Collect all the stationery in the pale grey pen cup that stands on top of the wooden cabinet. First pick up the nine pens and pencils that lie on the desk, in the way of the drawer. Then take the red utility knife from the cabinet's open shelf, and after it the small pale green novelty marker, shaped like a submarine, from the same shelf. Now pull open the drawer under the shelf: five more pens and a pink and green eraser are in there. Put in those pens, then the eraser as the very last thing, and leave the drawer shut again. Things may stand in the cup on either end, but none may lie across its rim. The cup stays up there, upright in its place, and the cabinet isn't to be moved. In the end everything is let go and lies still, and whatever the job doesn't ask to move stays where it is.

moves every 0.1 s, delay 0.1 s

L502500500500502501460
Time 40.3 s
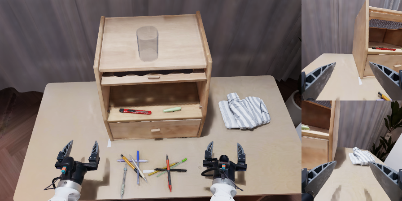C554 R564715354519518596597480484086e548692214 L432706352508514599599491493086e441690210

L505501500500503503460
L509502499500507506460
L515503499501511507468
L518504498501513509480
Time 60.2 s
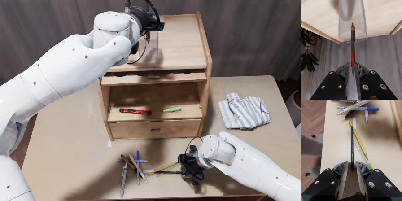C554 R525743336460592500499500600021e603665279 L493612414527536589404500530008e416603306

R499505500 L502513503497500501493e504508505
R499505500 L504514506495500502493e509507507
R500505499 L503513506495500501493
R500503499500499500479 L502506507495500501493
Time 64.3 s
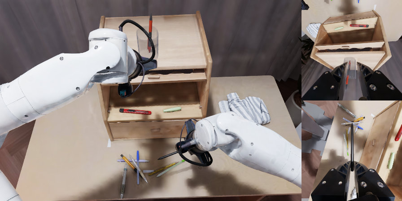C554 R526697343481596523464472589007e606645289 L484633378511576564401508508021e409599299

R502471513507493494493 L497525481494496500500e498491493
R500465515509492494493 L496529479493495500500
R499477510506495496493 L497520486495497500500
R499478510505495496493e498478506 L498521488496497501500
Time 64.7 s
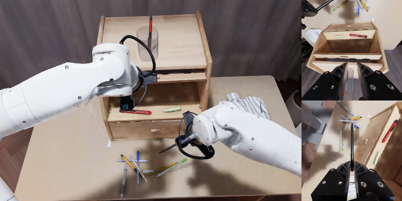C554 R527686348486594531454466582007e605637293 L483642370508582557400509501021e408597297

R500473512506494495493e498472506 L498529485494496500500e500498499
R501465517509493494493 L499536482492496500500e501498499
R500476510506495496493 L498523488495497500500
R499477510506495496493 L498523489495497500500
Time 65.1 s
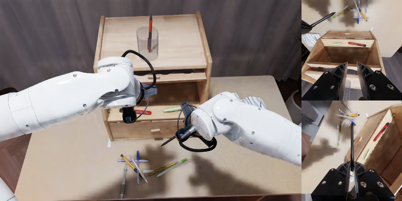C554 R527677352489592537445463575007e604629295 L482652365505586551401509495021e408597297

R500472512507494495493e497476502 L498531487493496500500
R499466515508493495493e497471501 L497537484492496500500
R501476511506495496493 L498525489495497500500e502498500
R498477510506495496493 L496525492495497500500e502498500
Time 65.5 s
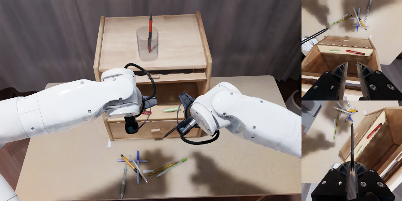C554 R527666358492589545436460566007e603621296 L482665359503590543401509489021e408599299

R496473512507494494493 L494530493494496500500
R495467515508493494493e493474501 L493538490492495500500
R496477510506495497493e496475497 L496526493494497500500
R497477510506496496493 L496526494495497500500
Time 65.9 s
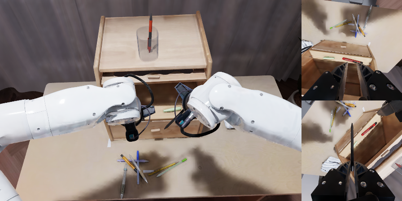C554 R525657362494585552428460557007e601615297 L480675357501593536402508483021e409601300

R493473511507494494493 L494531495494496499500
R490468514508493494493 L491538494492495500500
R493478509506495497493e494478497 L494526497495496500500
R493477510506495497493e494476495 L495527496495497500500
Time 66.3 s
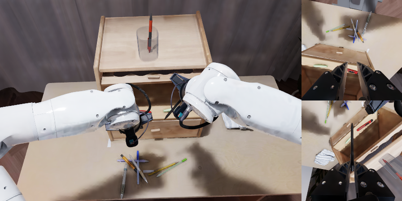C554 R522647367494580560421460546007e598608297 L477688354500596528403507477021e409606302

R493472512507494494493 L494532496494496499500
R489468514508493494493 L491538494492495500500
R492479509506495496493 L494526496495497500500
R491478509506495496493e492481496 L496527497495497500500
